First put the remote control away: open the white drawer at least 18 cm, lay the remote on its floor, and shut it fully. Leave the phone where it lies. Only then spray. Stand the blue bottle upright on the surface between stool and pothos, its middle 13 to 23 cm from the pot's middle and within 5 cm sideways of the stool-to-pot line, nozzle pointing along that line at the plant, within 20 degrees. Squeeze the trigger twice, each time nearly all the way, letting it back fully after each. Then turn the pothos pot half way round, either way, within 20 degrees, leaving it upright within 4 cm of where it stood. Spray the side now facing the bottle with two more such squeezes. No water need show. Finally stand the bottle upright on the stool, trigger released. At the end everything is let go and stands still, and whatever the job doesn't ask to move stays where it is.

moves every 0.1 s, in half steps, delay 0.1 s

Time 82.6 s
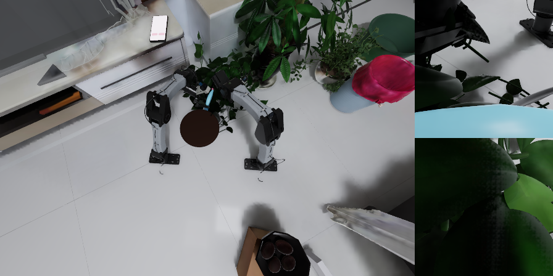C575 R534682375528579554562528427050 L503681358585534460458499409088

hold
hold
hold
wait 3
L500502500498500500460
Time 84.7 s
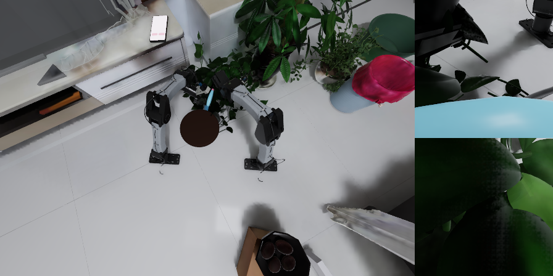C575 R534683376527579555562529427050 L503680357585533460458499409065

R517564505496506497500 L502504502500500502512
R520558504 L502504502500500502506
R518552503 L501504504
R516534503 L501504504
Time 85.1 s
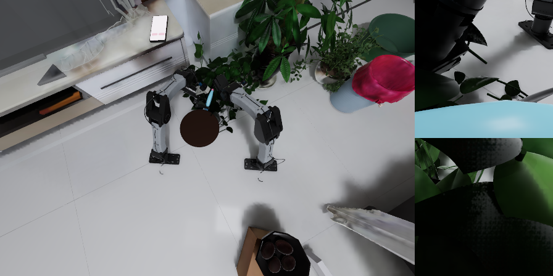C575 R535692377529579554561528426050 L503680357586533460458498409091

R510522500 L501504504
R506512499500500500493 L499504504
R506510499500500500493 L499506504
R507508497498500498486 L501504504
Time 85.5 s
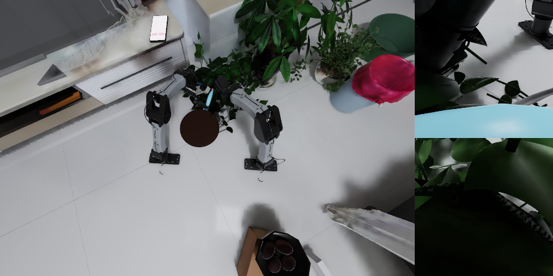C575 R536695378529579554560529426047 L503680357586533460458498409091

R507506497498500498486 L501504504
R507508495498500500486 L501504504
R505510495496500499486 L501504504
R503512493494498501486 L501504504
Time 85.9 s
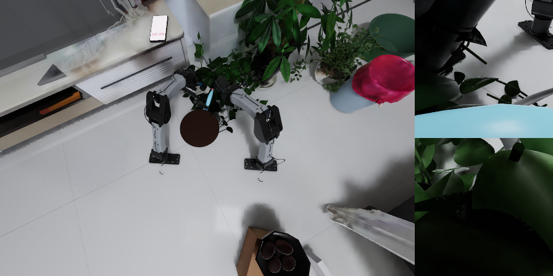C575 R536694378530578555560530426025 L503680357586533460458498409091

R502512492494498501487 L501506504
R497514493493496503489 L501504504
R495514493493496505491 L501506504
R495514493495496505494 L501506504
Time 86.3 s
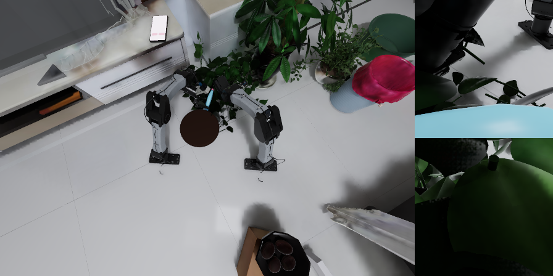C575 R537694378532577555560529425015 L503680357586533460458498409091

R495514493495498505495 L501506504
R497506495493490505490 L501504504
R496496497493482505490 L501506504
R501498504493468503490 L501506504500494502500
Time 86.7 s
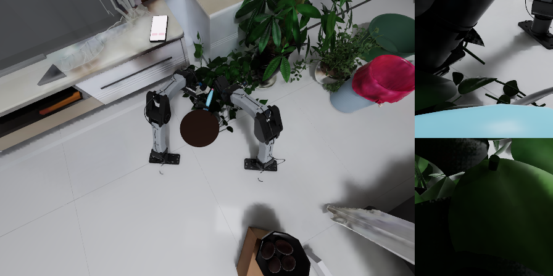C575 R537694378531577555561528426015 L503680357586533460458498409091

R504498509493456505490 L501506504500490502500
R504498511493448503490 L496506497493488505500
R504498511493444503490 L494498491489486506500
R500498512493442503490 L494496491489486504500
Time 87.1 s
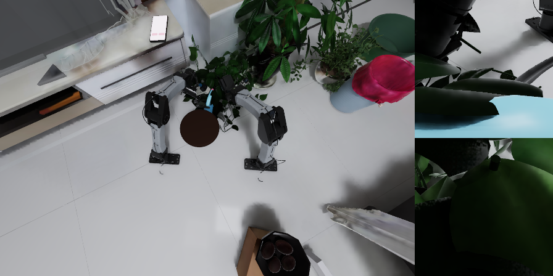C575 R539694381522577560572528436015 L504681359587533464461503408091

R496498511493440503490 L494498491487484506500
R490498510493438503490 L496500491487484506500
R486498510493436503490 L496502491484484507500
R480498508493434503490 L494502491484484507500
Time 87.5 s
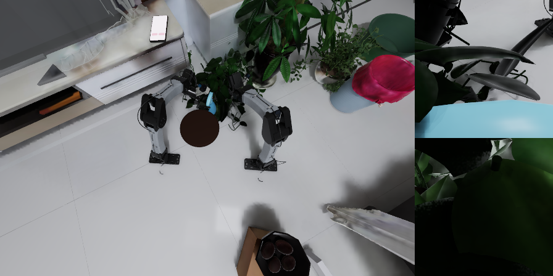C575 R543694386509577563584528453015 L504681359590532471467505406091

R474498507493432503490 L493504493484482507500
R470500508493430503490 L493506493486486508500
R463498511495430503490 L493506493484490509500
R459498514497428504490 L495506493488494508500
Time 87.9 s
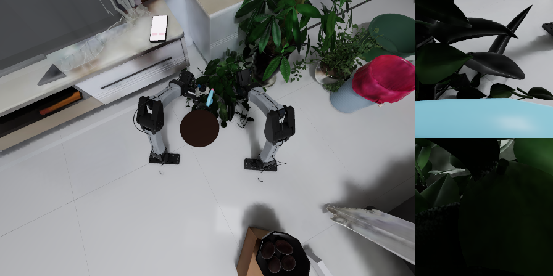C575 R546694390496579561592527472014 L504681359592532475473502404091

R452498515497426504490 L497504495493496507500
R448498514497426506490 L497504495495496505500
R445498512497426506490 L497502495495496505500
R439498509498426508490 L497502495495496505500
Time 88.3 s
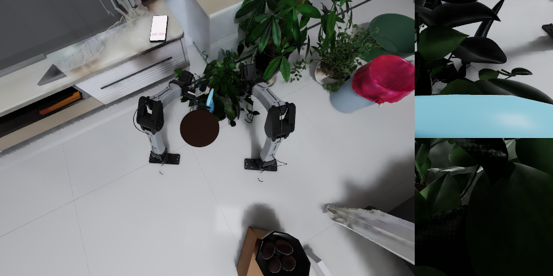C575 R546694395482580557597525495014 L503681359591532475474500403091

R435500508498424508490 L497502495
R434500506500424510490 L497502495
R432498505500426510490 L497502495
R430498503500426512490 L497502495
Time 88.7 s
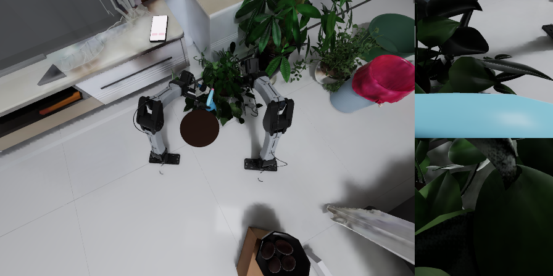C575 R544694400469581550595524520014 L503681359591532475474499403091

R430498503500428512490 L497502495
R429498501499428514490
R427498498499430516490
R430498495501438516490
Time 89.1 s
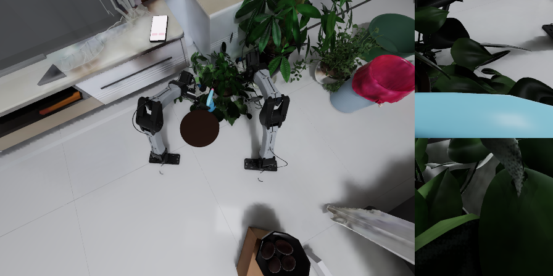C575 R541694404459583538587523545014 L503681358591533476476497403091

R434500491501446518490
R451500493501460518490
R464500495499470518490
R469500492499480518540
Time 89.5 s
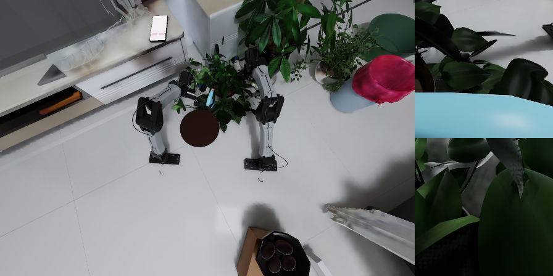C575 R538694405452583529577523560014 L503681358591533476476497403091

R471500492499484518540
R475500491497488516530
R479502494498492512506
R483500495498492510500
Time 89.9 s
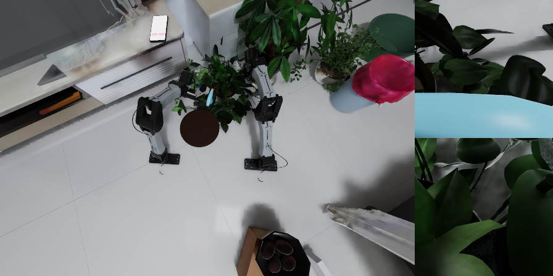C575 R536694404448582525573526564056 L503681358591534476476497403091

R484494497500494510500
R484492497500494510500
R484492499500494510500
R487470506513498519500
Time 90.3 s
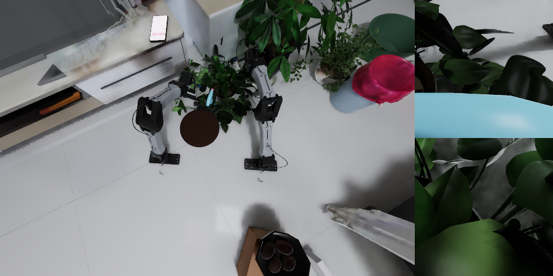C575 R536695404448582525572527564058 L503681358591534476476497403091

R488450512523502529500
R495434495522510533500
R503420482520520532500
R513416466512532525500
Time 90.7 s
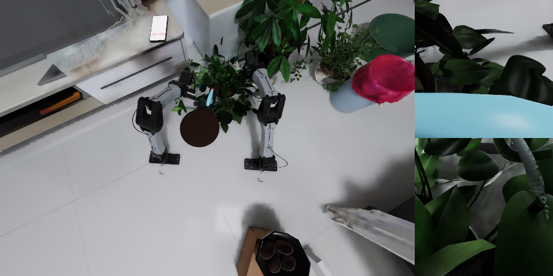C575 R534694407442573536572525565058 L503681358591534476476497403091

R517420452503540517500
R522432449498546510500
R527444454499550506500
R521456455497552506500
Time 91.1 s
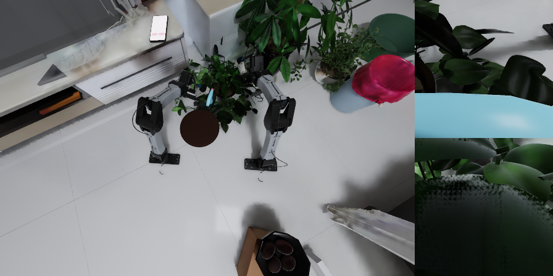C575 R539687402448569550583527549058 L503681358591534476476497403091

R511460455495552505500
R500462457493552503500
R499464461493552503500
R501464464493554503500
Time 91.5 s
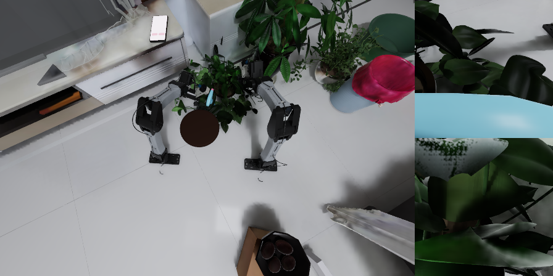C575 R542685395463572559593528525058 L503681358591534476476497403091

R503468462493554503500
R499472461493554503500
R497474461495556505500
R495474462497556506500
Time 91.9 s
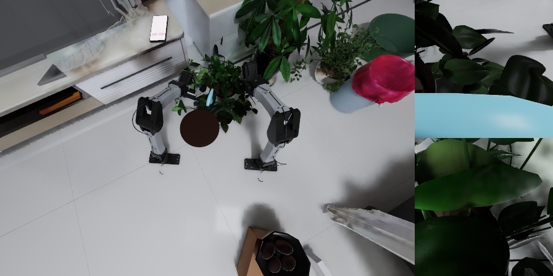C575 R542684390480576561596527498058 L503681358591534476476497403091

R495474464499558506500
R494474466501558506500
R492468468503558507500
R488464475507558507495
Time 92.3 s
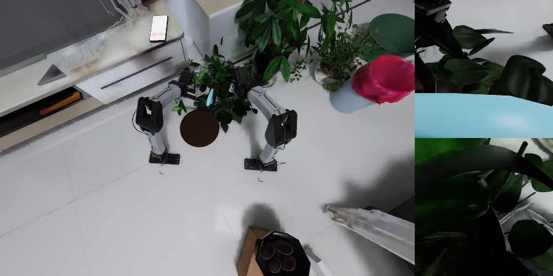C575 R541686383498581559593523471058 L503681358591534476476497403091

R485460485513558509495
R481468492513556509500
R483484493511552508500
R484492497509544506500
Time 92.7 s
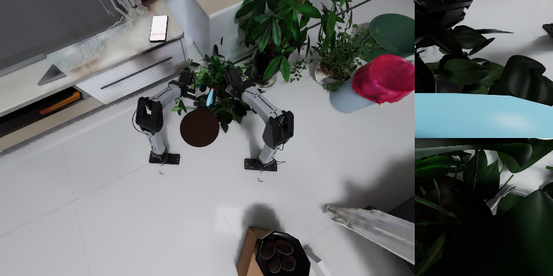C575 R539683379513581557582524448054 L503681358591534476476497403091

R485492495509540506500
R482488497509538506500
R480488496509536506500
R482488499509530506500
